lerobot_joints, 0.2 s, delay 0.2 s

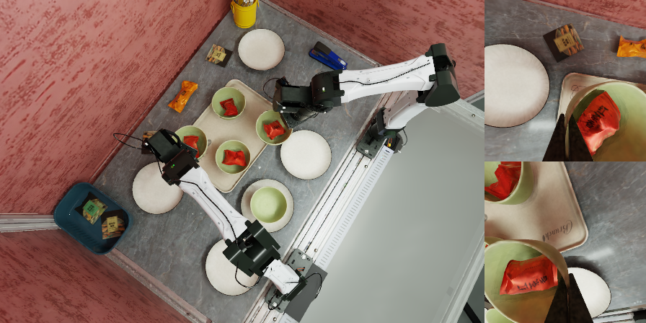R joints 34 95 74 -57 6 60, 295 -124 115, 22 3 -97, -43 -90 -12, 6. L joints -13 128 114 -54 1 -21, 513 182 112, 37 -10 -92, 10 -98 15, 8. Camera 245 216 930, 11 -16 -98, -83 -56 0
{"right_j1.pos": 34.3, "right_j2.pos": 95.2, "right_j3.pos": 74.0, "right_j4.pos": -56.5, "right_j5.pos": 6.0, "right_j6.pos": 60.1, "right_grip.pos": 6, "left_j1.pos": -12.8, "left_j2.pos": 127.6, "left_j3.pos": 114.1, "left_j4.pos": -53.5, "left_j5.pos": 0.9, "left_j6.pos": -20.7, "left_grip.pos": 8}

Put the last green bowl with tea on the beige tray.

{"right_j1.pos": 31.3, "right_j2.pos": 106.9, "right_j3.pos": 76.9, "right_j4.pos": -46.9, "right_j5.pos": 6.1, "right_j6.pos": 61.3, "right_grip.pos": 0, "left_j1.pos": -22.3, "left_j2.pos": 131.6, "left_j3.pos": 111.0, "left_j4.pos": -45.2, "left_j5.pos": -7.3, "left_j6.pos": -38.0, "left_grip.pos": 0}
